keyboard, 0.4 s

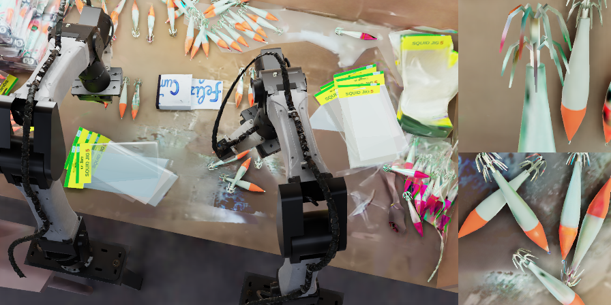R 60 1051 357, -16 98 -10, -50 1 87, 45. L -271 1099 481, 1 100 -4, 100 -1 -2, 13. Camera 1168, 0 95 31, 100 0 0

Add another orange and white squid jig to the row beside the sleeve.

R> f1 w1 x1 L> d1 r1 s1 x5
